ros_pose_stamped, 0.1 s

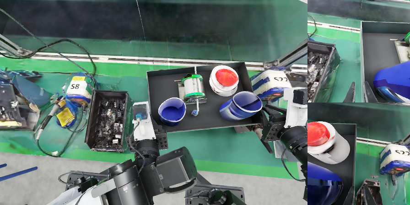R 302 -317 193, 77 14 -62, 19 -98 2, 16. L 247 25 192, 79 11 -60, 17 -98 4, 14. Camera 186 -17 626, 25 6 -97, 8 -100 -4
right_pose: {position: {x: 0.3020, y: -0.3174, z: 0.1935}, orientation: {x: -0.894, y: -0.091, z: -0.437, w: 0.035}}
right_gripper: {position: 0.0157}
left_pose: {position: {x: 0.2473, y: 0.0250, z: 0.1917}, orientation: {x: -0.891, y: -0.084, z: -0.446, w: 0.021}}
left_gripper: {position: 0.0144}

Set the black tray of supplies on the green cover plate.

right_pose: {position: {x: 0.2683, y: -0.3304, z: 0.2246}, orientation: {x: -0.903, y: -0.079, z: -0.421, w: 0.036}}
right_gripper: {position: 0.0221}
left_pose: {position: {x: 0.2029, y: 0.0561, z: 0.2231}, orientation: {x: -0.907, y: -0.079, z: -0.412, w: 0.032}}
left_gripper: {position: 0.0224}
